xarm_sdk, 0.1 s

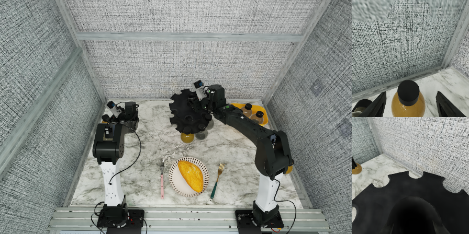R 519 -18 252, 70 61 -39, 65 -76 -1, 38. L 504 453 134, 38 90 -19, 92 -39 2, 67. Camera -126 66 888, 63 0 -77, 0 -100 0
right.set_servo_cartesian([519.1, -17.7, 251.9, -178.1, -67.3, 39.1])
right.set_gripper_position(342)
left.set_servo_cartesian([503.6, 453.4, 133.8, 175.1, -79.0, 71.9])
left.set_gripper_position(613)

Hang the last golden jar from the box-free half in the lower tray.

right.set_servo_cartesian([519.2, -17.8, 251.9, -178.0, -67.3, 38.9])
right.set_gripper_position(288)
left.set_servo_cartesian([501.6, 455.3, 130.6, 181.4, -78.5, 66.2])
left.set_gripper_position(615)
